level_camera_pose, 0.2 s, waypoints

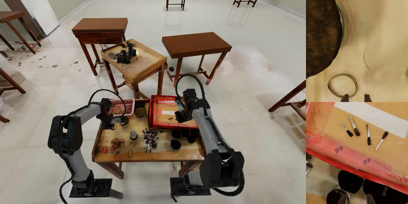R 162 631 404, -12 93 33, 95 1 32, 22. L -287 781 424, 14 99 0, 12 -2 -99, 18. Camera 816, 0 76 65, 100 0 0
R541658351488593533595501532022 L428695356514599500512498401018

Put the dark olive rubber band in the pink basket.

L427697356514599500512499401019
